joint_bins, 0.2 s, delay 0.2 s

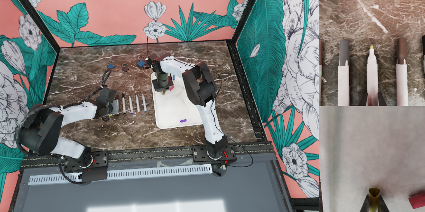R joints 33 127 98 -62 0 18, 357 -82 16, -1 0 -100, 24 -97 0, 10. L joints -33 82 31 -13 -17 -31, 277 208 14, 50 6 -86, 11 -99 -1, 11. Camera -193 -45 888, 47 -1 -88, -6 -100 -2

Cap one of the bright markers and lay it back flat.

128 126 136 118 128 128 0 129 119 135 113 128 129 0
